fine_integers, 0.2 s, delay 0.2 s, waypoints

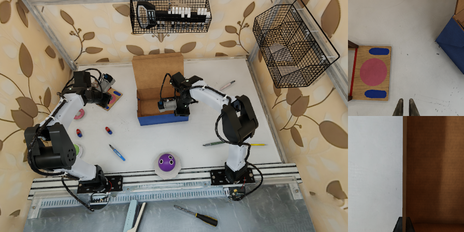R 303 -64 87, -2 28 -96, 100 6 0, 3. L 393 266 132, 50 -30 -81, -56 -83 -3, 8. Camera -141 -33 889, 48 -2 -88, -6 -100 -1
30277,-6426,8671,-20000,-21201,-2876,260,39342,26641,13245,27304,-8455,8911,791

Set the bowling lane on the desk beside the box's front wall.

30944,-5262,8871,-20169,-21090,-3235,0,44559,30352,13245,26959,-8808,8531,1524
